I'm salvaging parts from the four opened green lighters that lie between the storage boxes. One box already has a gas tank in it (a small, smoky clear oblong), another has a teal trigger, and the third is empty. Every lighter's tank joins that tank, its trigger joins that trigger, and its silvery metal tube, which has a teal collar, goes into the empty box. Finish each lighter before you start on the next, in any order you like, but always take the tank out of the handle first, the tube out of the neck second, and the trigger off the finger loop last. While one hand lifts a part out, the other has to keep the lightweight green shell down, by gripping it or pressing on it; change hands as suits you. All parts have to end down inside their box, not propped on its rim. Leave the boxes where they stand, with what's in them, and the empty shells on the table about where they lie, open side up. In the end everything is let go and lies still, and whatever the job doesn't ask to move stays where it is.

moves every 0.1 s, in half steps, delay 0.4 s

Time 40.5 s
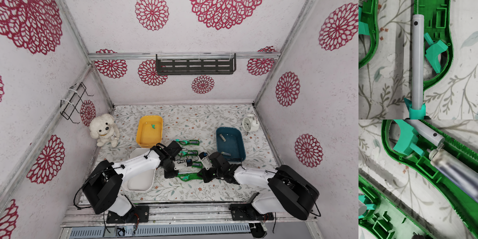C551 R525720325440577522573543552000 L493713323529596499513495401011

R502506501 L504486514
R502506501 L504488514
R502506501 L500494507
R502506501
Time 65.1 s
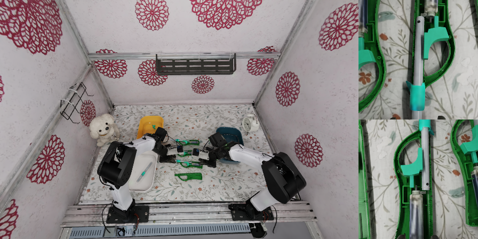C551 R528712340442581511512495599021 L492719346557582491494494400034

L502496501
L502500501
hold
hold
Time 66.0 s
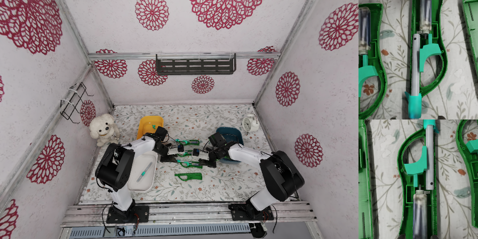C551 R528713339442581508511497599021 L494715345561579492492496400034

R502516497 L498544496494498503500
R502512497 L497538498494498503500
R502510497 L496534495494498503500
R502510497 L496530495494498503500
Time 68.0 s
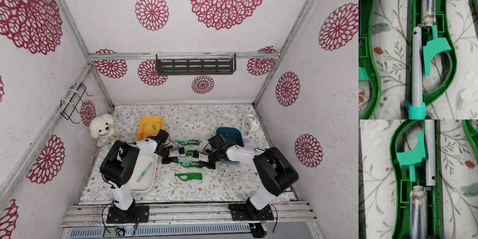C551 R528720339441581508510497599017 L495722345561579492491496400012

R500500500498502499490
R500500500498502499493
R500500500498502499493
R500500500500500500493
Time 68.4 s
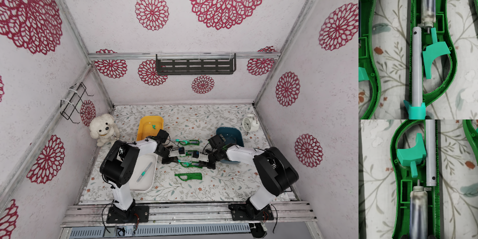C551 R528720339441581508510497599015 L495722345561579492491496400012

R502496501
R502492501
R506480501
R508470502
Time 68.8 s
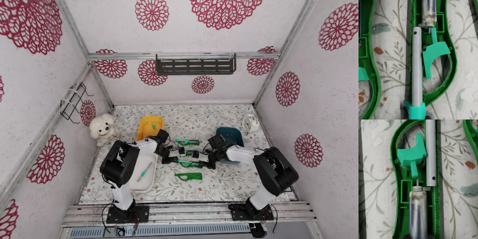C551 R528720339441581508510497599015 L495722345561579491491496400012

R510460503
R507456504
R507456504
R505460503
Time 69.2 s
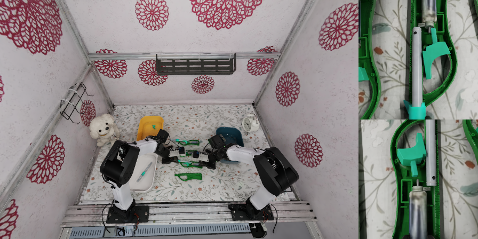C551 R529719339442581507510499599014 L495722345561579491491496400012

R502462504
R502462504
R501462505506500501490
R500466504506500501490
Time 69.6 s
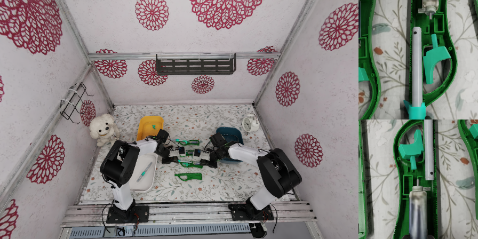C551 R530716339442581506511500599014 L495722345561579491491496400012

R497472505506498501490
R499476506506498501490
R499480506508498502490
R499480506508500502490
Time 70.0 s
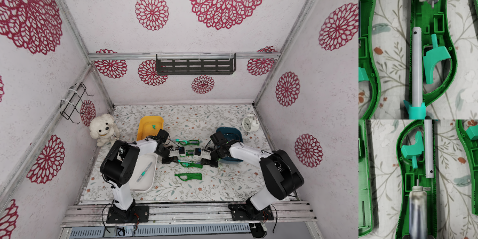C551 R531713339443582506511500599014 L495722345561579491491496400012

R498482508508500502490
R499484506506500501490
R499490506
R500494504
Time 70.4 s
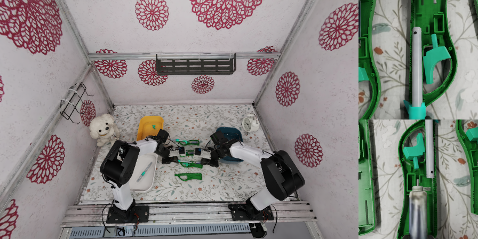C551 R531712339443582506511500599014 L495722345561579491491496400012

R501498503
hold
hold
hold
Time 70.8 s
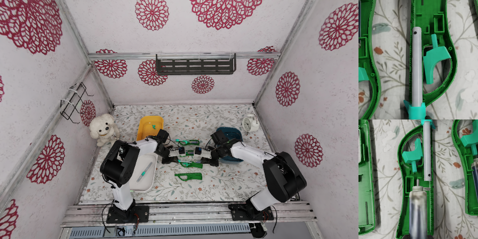C551 R531710340442581508510498599014 L495722345561579491491496400012

hold
R520482514500508500490
R540464526498516499490
R539464525498516499490
R543460525496524495490
R549466519492530493490
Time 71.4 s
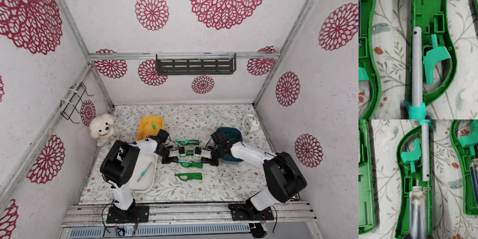C551 R531710340442581508511498599014 L495722345561579491491496400012

R544476516491528492490
R551474523491536492490 L500500500502500501516
R554476527488540493490 L500500500502500501516
R566478534488548493490 L503498499501500498511
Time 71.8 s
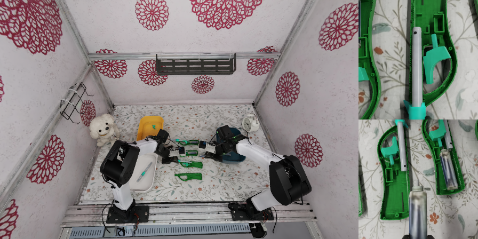C551 R538703346444582516522496597014 L495722345561579491491496400012

R570478539489552491490 L506496497
R571486537489552491490 L506494497500500504500
R571490537489554491490 L506494497501500514500
R573500541488554493490 L506494497502500524500
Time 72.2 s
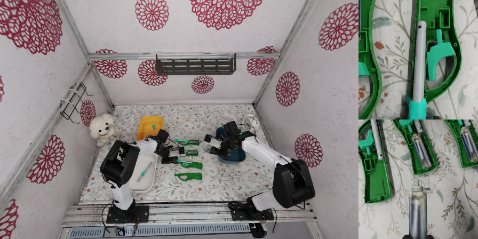C551 R547697351451584524540497591014 L494723346558581492492496400027

R573506541488554493490 L506494501502498529500
R572522542488554493490 L501496503502496532500
R571538544486556492490 L496500502500494535500
R558568536487556490490 L492504498498492536500
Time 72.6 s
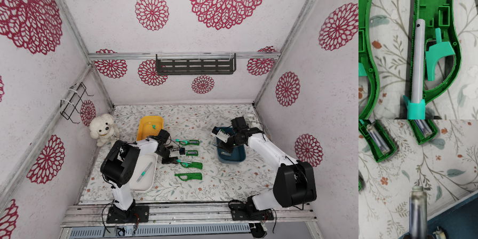C551 R558694357462586533562498578014 L495723345554584492491497400027

R543584534492556490490 L492508498497492537500
R524570523494540494490 L489514496494492529500
R515582514496536495490 L487518495495494520500
R506588513498532496490 L488516493493494512500
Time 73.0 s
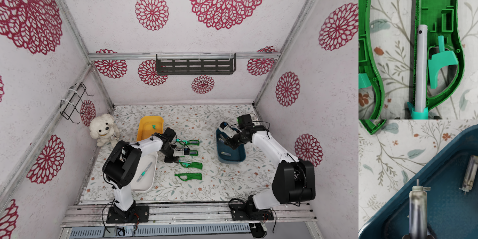C551 R568697363475590537580498559014 L496720346541591496490500400027

R500578507498524496490 L493514496493494508500
R499570509498516499490 L498512496495496504500
R500556512503510499490 L501510498496496502500
R499544509503508499514 L503508499
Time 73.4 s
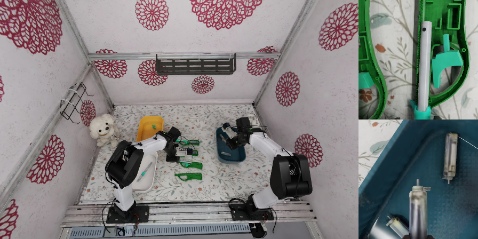C551 R572707365485591539590496544014 L495721346531595496492499400027

R500536504500506500512 L503504499
R498526503498504499509
R497524501
R498524496
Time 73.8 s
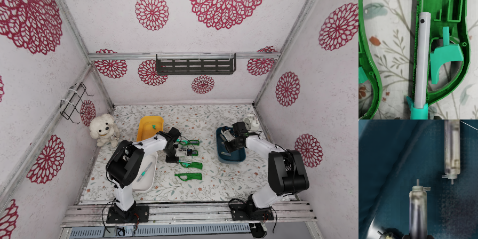C551 R572714365488591539592495539015 L494722346530595495494497400027

R498524496
R498510496 L502496501
R499492495 L500494500
R492456493498500503500 L500492500
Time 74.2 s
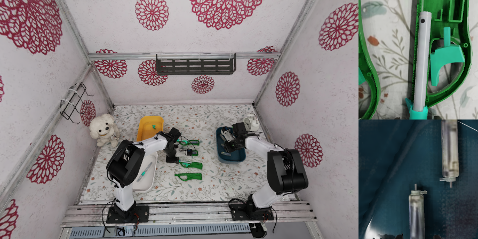C551 R572715366489591540593495538025 L495722346530595495494497400027

R484428491498500508500 L501494498
R484424495502500508500 L499494497
R471412490502498513500 L499494497
R460416477497498517500 L499496497
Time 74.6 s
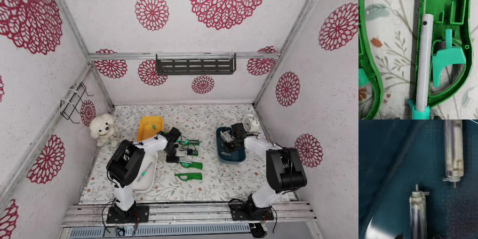C551 R572717365489592537593496537025 L495722346530595496494497400027

R450410471494498522500 L501496498
R461426475496498519500 L500496500
R450440466495498520475 L500496500
R436454458492498521475 L500496500
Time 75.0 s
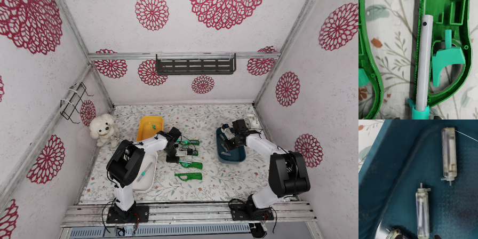C551 R569706365487591538593498537025 L495722346530595495494497400027

R427456455493498524490 L500496500
R420462455495500527500 L500496500
R420472458497502528500 L500496500
R432484462495502525500 L502496501
